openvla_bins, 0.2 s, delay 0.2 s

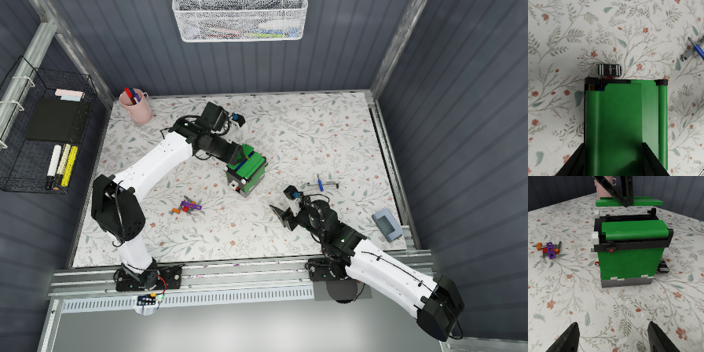R 48 78 898, -69 -40 60, 68 -65 34, 58. L -88 -67 932, 46 18 87, 77 41 -49, 44. Camera 965, 0 -46 -89

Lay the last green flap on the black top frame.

128 128 128 128 128 128 158 128 130 130 129 128 128 93
